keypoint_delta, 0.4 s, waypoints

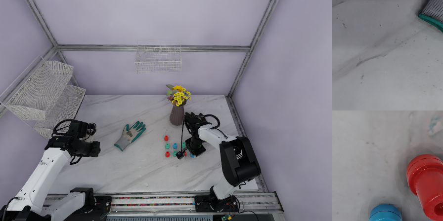R 162 827 375, 0 100 -2, -51 2 86, 17. L -353 725 337, 0 94 33, 100 0 0, 49. Camera 866, 1 77 64, 100 -1 0

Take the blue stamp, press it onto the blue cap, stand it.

R500500501504501494493499514 L500500500505500500496500500
